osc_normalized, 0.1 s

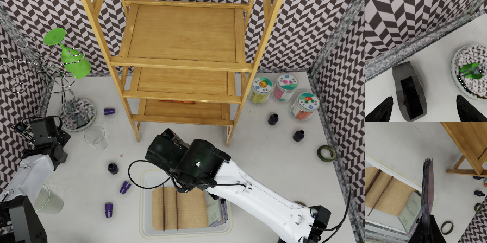R 246 -42 253, 40 -12 -91, 57 -75 35, 7. L 387 459 94, 46 49 -74, 82 -56 13, 82. Camera 15 -3 941, 47 0 -88, -2 -100 -1

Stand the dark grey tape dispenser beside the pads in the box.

[-0.042, -0.022, -0.011, 0.051, 0.070, -0.074, 0.92, 0.005, 0.045, -0.008, -0.041, 0.051, 0.064, -0.71]
